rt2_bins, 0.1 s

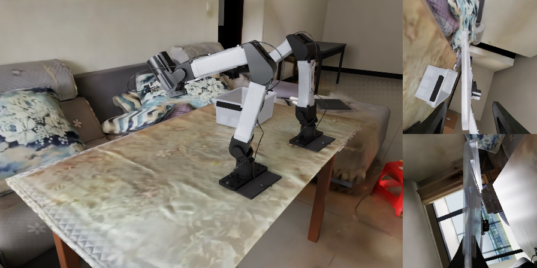R 426 -112 268, 41 91 -3, -36 13 -92, 7. L 355 215 280, 63 -75 -20, 33 3 95, 63. Camera -533 988 553, 64 -66 -39, -71 -70 0

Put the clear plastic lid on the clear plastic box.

0 128 128 128 128 128 128 255 131 122 124 124 126 123 78
